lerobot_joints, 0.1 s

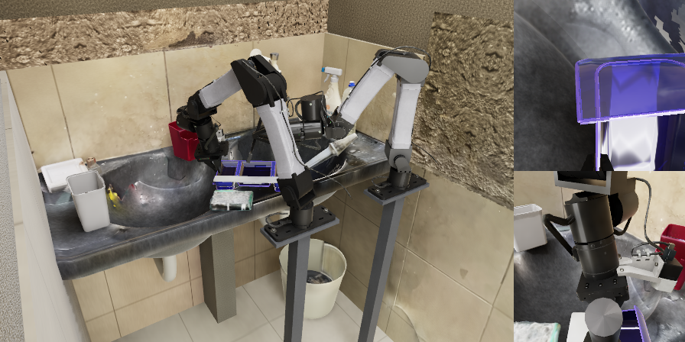R joints 55 91 33 50 1 -1, 258 174 177, 59 80 -14, 80 -59 1, 8. L joints 19 113 79 -56 16 57, 352 267 39, 7 -26 -96, -62 -77 16, 2. Camera -682 735 663, 75 -45 -49, -51 -86 0
{"right_j1.pos": 54.6, "right_j2.pos": 91.1, "right_j3.pos": 33.3, "right_j4.pos": 50.0, "right_j5.pos": 1.1, "right_j6.pos": -1.3, "right_grip.pos": 9, "left_j1.pos": 19.1, "left_j2.pos": 113.5, "left_j3.pos": 79.5, "left_j4.pos": -56.3, "left_j5.pos": 16.1, "left_j6.pos": 57.2, "left_grip.pos": 3}

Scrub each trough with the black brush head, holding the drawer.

{"right_j1.pos": 54.0, "right_j2.pos": 86.2, "right_j3.pos": 32.1, "right_j4.pos": 44.4, "right_j5.pos": -0.4, "right_j6.pos": -1.1, "right_grip.pos": 0, "left_j1.pos": 19.1, "left_j2.pos": 113.5, "left_j3.pos": 79.5, "left_j4.pos": -56.3, "left_j5.pos": 16.1, "left_j6.pos": 57.2, "left_grip.pos": 0}
